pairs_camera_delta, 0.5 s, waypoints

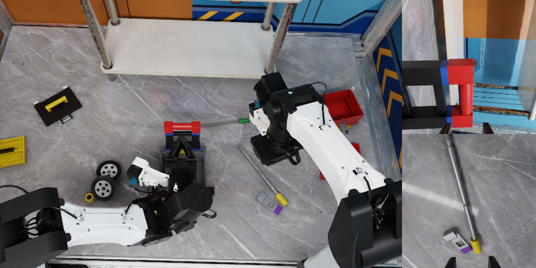R 167 58 842, 1 46 89, 93 -34 16, 29. L -44 24 810, -1 -83 55, 3 -55 -83, 28. Camera 890, 2 -43 -90

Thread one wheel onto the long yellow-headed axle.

R: position x=+6 y=+19 z=-7 rotation rx=-0.2 ry=-6.5 rz=-10.1 grip=+1 | L: position x=+0 y=+0 z=+0 grip=+1
